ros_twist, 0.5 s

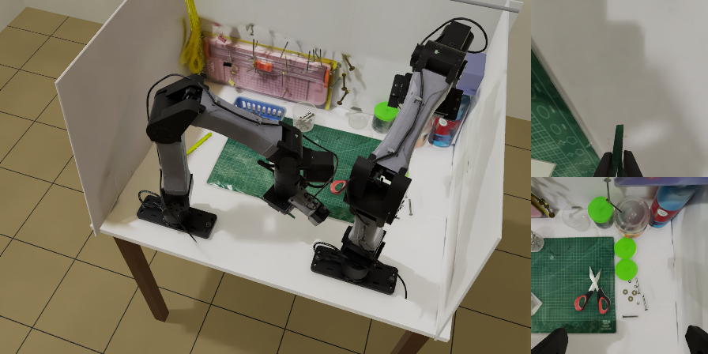R 270 -270 313, 48 1 -88, 0 -100 -1, 92. L 81 -32 59, 2 0 -100, -95 32 -2, 11. Camera -547 -192 1083, 56 19 -81, 32 -95 0

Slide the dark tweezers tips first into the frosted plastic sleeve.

right_twist: {linear: {x: 0.000, y: 0.000, z: 0.000}, angular: {x: 0.00, y: 0.00, z: 0.00}}
right_gripper: {position: 0.092}
left_twist: {linear: {x: 0.000, y: -0.001, z: -0.001}, angular: {x: 0.00, y: 0.00, z: 0.00}}
left_gripper: {position: 0.006}
